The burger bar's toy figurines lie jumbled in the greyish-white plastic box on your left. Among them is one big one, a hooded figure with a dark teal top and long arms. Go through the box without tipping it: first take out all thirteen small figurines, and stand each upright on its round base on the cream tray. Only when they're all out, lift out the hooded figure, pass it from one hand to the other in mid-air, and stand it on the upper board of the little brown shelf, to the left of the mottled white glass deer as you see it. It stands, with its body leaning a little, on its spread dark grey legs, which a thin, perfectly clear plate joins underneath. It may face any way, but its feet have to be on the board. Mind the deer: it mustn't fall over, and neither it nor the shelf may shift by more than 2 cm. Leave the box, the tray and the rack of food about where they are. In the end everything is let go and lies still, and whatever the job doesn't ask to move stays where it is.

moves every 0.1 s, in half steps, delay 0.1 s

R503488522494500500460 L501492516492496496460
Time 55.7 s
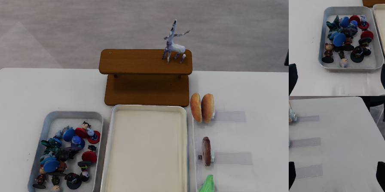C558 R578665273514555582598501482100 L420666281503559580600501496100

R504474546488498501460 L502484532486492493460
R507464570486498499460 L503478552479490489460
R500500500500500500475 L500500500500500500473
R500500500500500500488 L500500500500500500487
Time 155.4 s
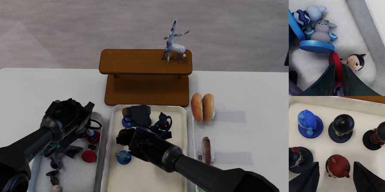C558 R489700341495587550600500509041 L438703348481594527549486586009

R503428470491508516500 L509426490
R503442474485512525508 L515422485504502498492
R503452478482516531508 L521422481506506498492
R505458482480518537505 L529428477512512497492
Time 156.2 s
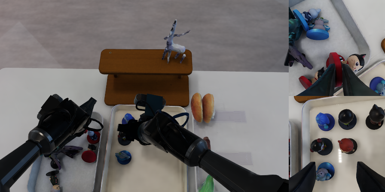C558 R488683334476589538595530490049 L444685342484591538558478578009

R499460484480518541500 L543454476528528497492
R499458486482520541500 L545458476528528495492
R497456486482520541500 L545460476528530495492
R497456486482520541500 L547464476526530493492
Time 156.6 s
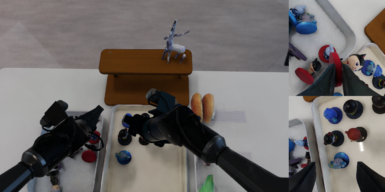C558 R488677332460586532584548476049 L450680338492585552569467564009

R499456486482520541500 L547464474526530493492
R499456486482520541500 L549468472524532493492
R499456486482520541500 L551470471524532493492
R497460488484518537500 L549476472520532491492
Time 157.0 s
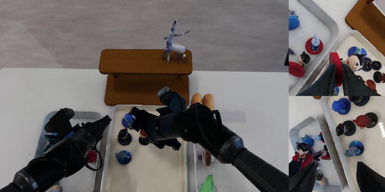C558 R488670329446579528569561460049 L457676333504578563578458547009

R498466490486516531500 L545480474518528491492
R498472492489512525500 L537482478514524493492
R496484496493508516500 L533484480512520493492
R494492498497504510500 L527484485510516494492
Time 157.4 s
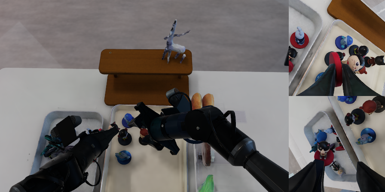C558 R487666328436572527555567450049 L463675329516572567582453531009

R494496498498502506500 L523486485508514496492
R492498498 L521486487508512496492
R492502498498500504500 L519488487508510496492
R492504498 L517488489508510496492
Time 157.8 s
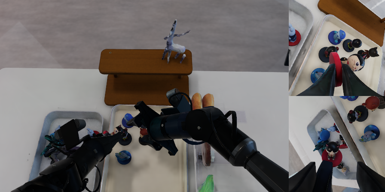C558 R486665328435571527552568448049 L466675327521570568584451524009

R488508499498498502500 L517488489506510496492
R490508498 L514488491506508496492
R492504498 L510488494504506496492
R494500498 L506488496
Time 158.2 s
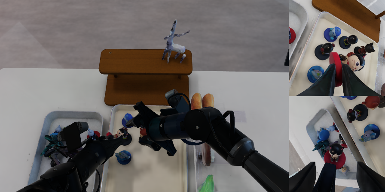C558 R485666328435571526552567447049 L468675326525569568584450519009

R494498498 L504486498
R494498498 L504488498
R494498498 L502488498
R496498498 L504490498
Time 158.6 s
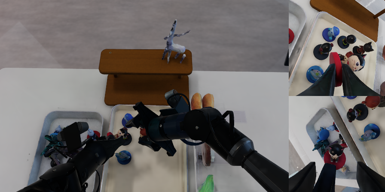C558 R485666327434571526552567448049 L468674326526568569584449518009

L504494498
L502496500
hold
hold
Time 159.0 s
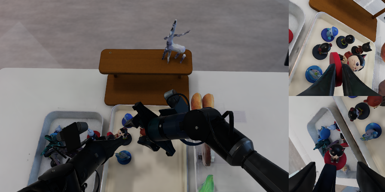C558 R484666327434570526552568448049 L469674326526567569584449518009

hold
hold
R494510502494496506500
R486520507491490514500
R479532511487482523500
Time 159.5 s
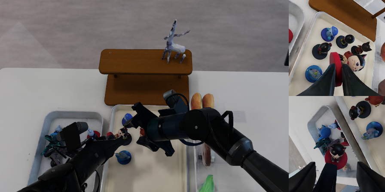C558 R483666327432569524551569448049 L469673326527567569584449518009

R479540513483478527500
R474540507485480525500
R470534503487482521500
R470526499493488512500
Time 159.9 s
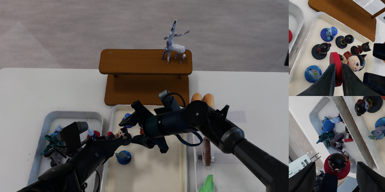C558 R479673330421560514546572448049 L469673326527567569584449518009

R474518499496492506500
R482506499
R486500499
R490496498
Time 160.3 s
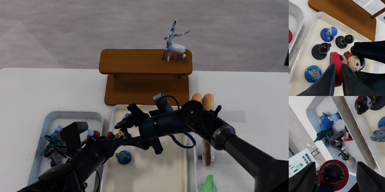C558 R475677331419558510545572447049 L469673326527567569584449518009

R494496498
R496496498498498502460
R498496498498498502460
R498494498498498502465
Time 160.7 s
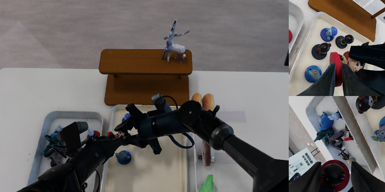C558 R474677331419558510545572447029 L469673326527567569584449517009

R500500496498498500477
R500500498498500500477
R500500498498500500477
L500500500500498500514
L500500500500498500514
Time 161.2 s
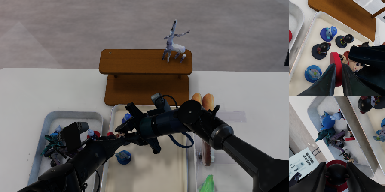C558 R474677331419557510545572447023 L469673326527567569584449517010

L500500500500500500510
hold
R500496498
hold
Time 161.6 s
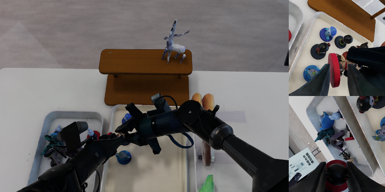C558 R474677331419557510545572447023 L469673326527567569583448518021

R500498500 L496498494
R502500502 L496494490
R502504504504498498490 L491488482
R502508506504496496490 L489484475
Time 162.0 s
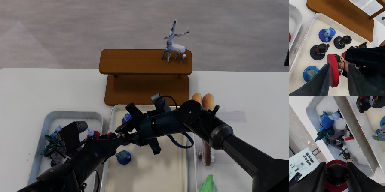C558 R474677331419557509544572446023 L469672325528566570584448516021

R500514500511490485490 L479482473496498506500
R500522492515484477490 L471484473497498510500
R497524482520480469490 L457490484497500516500
R495526476522476465490 L450494492495502520500
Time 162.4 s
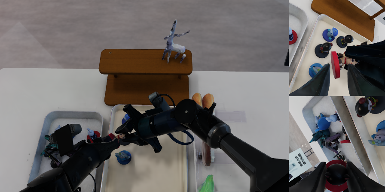C558 R474679331423563508553571454023 L465668322525567570585451517021

R493526474524476463490 L440500503493502524500
R495526476524478461490 L432506509491502528500
R495528478526480461490 L428508512490502531500
R497526478526480461490 L428508512489504529500
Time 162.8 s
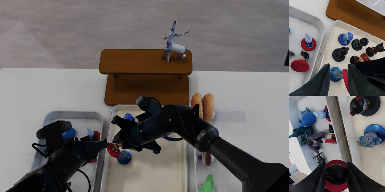C558 R473682326436577507572563472023 L456668323517572568592463516021

R497526480528480463490 L426508512485504527500
R495524482530482462490 L424508512485504527500
R495524482532482464490 L422508512481506525500
R495524484532482464490 L422510512479506523500
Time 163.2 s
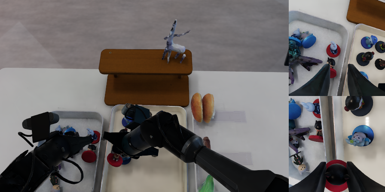C558 R472686321452587512587549490023 L443668326506577563597480516021

R495522484534482464490 L423514514477508521500
R495522484534482464490 L423516514477510519500
R495520486534482466490 L423516514477512515500
R495518488535484470490 L428516512477512511500
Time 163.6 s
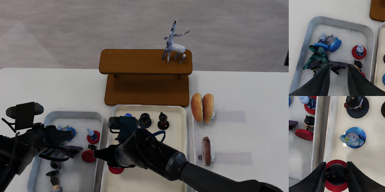C558 R471690318469592524595530507023 L429669329498583555599494513021

R498512494525488479490 L452514508482510505500
R498514492525488479490 L462512506484508503500
R502518490525486477490 L466510506486506501500
R501518488523488479490 L470510505488506501500
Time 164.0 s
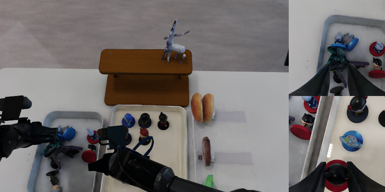C558 R470691316478591536597516519023 L419669331496588548600500508021

R502524490519490483490 L482510503492504498500
R502526494515492487490 L490510502494502496500
R502528496513492489490 L496508502494500496500
R498526496512492491490 L498508500494500496500
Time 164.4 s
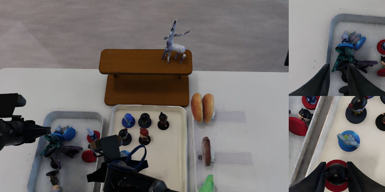C558 R471694314485589544597504525023 L415670331496589545600502505021

R494518498510494496490 L500508500
R492516500506494498490 L502508500
R494518500504496500490 L504508500
R494522500 L504508500
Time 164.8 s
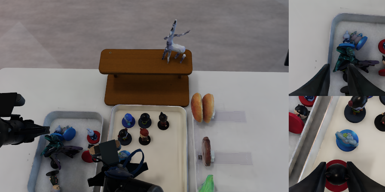C558 R471697314487587547596500527023 L415670332496589545600502504021

R494518498 L504506500
R494512498 L504506500
R494506498
R494506500
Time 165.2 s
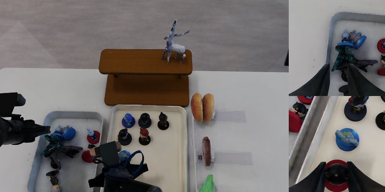C558 R471698314487587547596499527023 L415671332497590543600501505021

R494506500
R496504500
R498502498
R498502498
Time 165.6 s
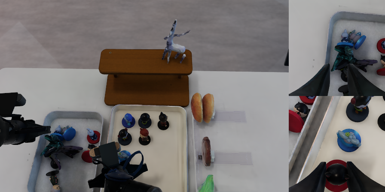C558 R471699314486587547596500528023 L415671332497590543600501505021

hold
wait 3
R500514506
R503528512498500498490
R503538512
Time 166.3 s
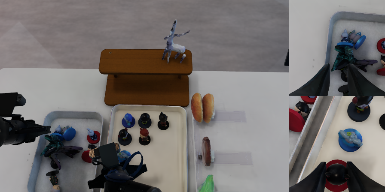C558 R470700314486587547596500529023 L415671332497590543600501505021

R504540510
R506528510
R506516508
R504506508
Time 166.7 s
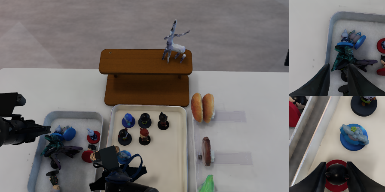C558 R470706314486587546595499530023 L415671332497590543600501505021

R504502508
R504502508
R504502508
R504500508
R504500506
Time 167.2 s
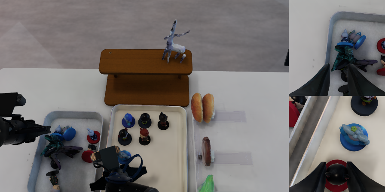C558 R470707314486587547596499530023 L415671332497590543600501505021

R502500504500500500516
R502500502500500500516
R500498500500500500513
hold
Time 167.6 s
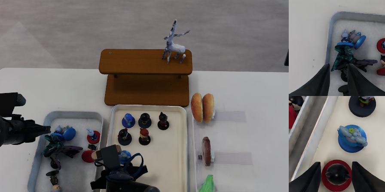C558 R470707315487587547596499529037 L415671332497590543600501505021

hold
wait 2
R502490496 L512506503498498498500
R504478492 L526512509496496496500
R507456486 L547520516494492494500
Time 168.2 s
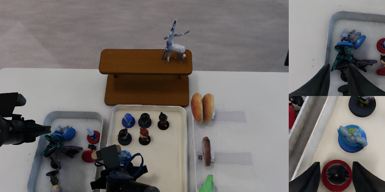C558 R470706315486587547596499529038 L416672332498591542600500506021

R513436479 L561524521492488492500
R533432478496496498500 L567526525492484494500
R551434481494492496500 L569528527492482494500
R547456486494492494500 L551520519496488498500
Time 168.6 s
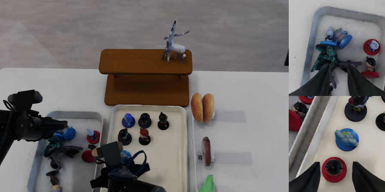C558 R473697313485587547595501530038 L426676335500593537599495513021

R562470497494494492500 L545516516496488498514
R574478502492492492500 L545514518498488500514
R586476506492492492500 L551516519498486498507
R588474508494492496500 L551518519498486498500
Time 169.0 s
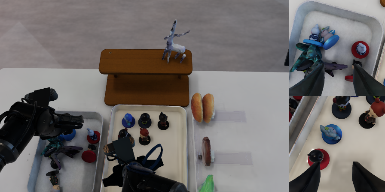C558 R483691313485589543594499534038 L434680338499594533598494520034

R586472506494492498500 L551520519498484500500
R582472506494490500500 L551518519500484500500
R578472508496490502500 L547518518500486500500
R577472508500492504500 L543518516500486500500
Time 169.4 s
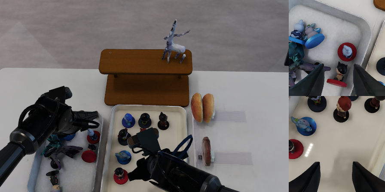C558 R498686315486591539593498538038 L443684340497595531595493529034

R577472508500494506500 L539518516500486502500
R575470508502496508500 L527520511498488504500
R575468510504496508500 L516520505498492504500
R575470510506496508500 L508520502496494504500
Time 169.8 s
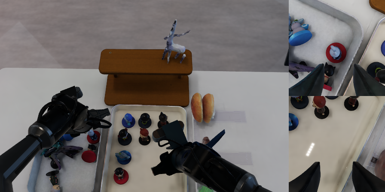C558 R512682316483590539592500539038 L449688343495595529593494537034

R575470510508498508500 L502518502496496504500
R575470510508500508500 L496516500496498504500
R575468510510500507500 L494514498496498504500
R546478508508498506500 L494508498
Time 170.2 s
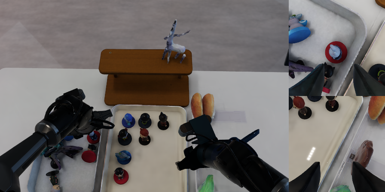C558 R526677318480588542592502539038 L449692342493596526592496540034

R540480506508500506500 L494504498
R538482506508502506500 L494502500
R540480508508502506500 L494502498
R534482506508502504500 L494504498
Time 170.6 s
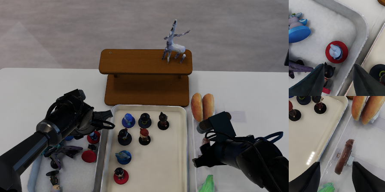C558 R534674320479586546592502538038 L449693342492596526591496540034

R528484507508500504500 L494504498
R520486505506500504500 L494504498
R510490503504500504500 L496502498
R506492502504500504500
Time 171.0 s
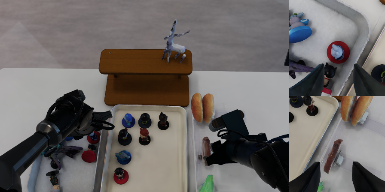C558 R539672321479585549593501537038 L449693342492596525591497540034

R508492502504500504500
R512490503506502504500
R512490505506502504500
R512490505506502504500
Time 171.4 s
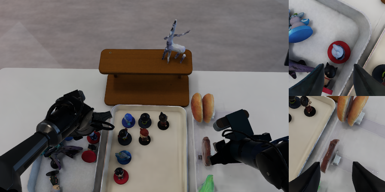C558 R542671321479584550593501537038 L448693342491596525592498540034

R506492504
R500492502
R496494502
R496494502
